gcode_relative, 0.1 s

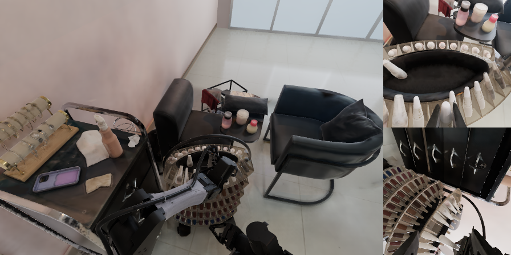R 135 -84 402, 53 67 -52, 18 51 84, 59. L 391 -107 404, 79 -15 -59, -11 -99 10, 13. Camera -58 2 1111, 70 -2 -71, -5 -100 -2

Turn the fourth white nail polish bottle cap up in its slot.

T1 G91 G1 X0.3 Y-0.4 Z0.3 A0.0 B0.0 C0.0 S60.1
T2 G91 G1 X0.4 Y0.1 Z-4.4 A0.3 B0.2 C0.2 S0.0
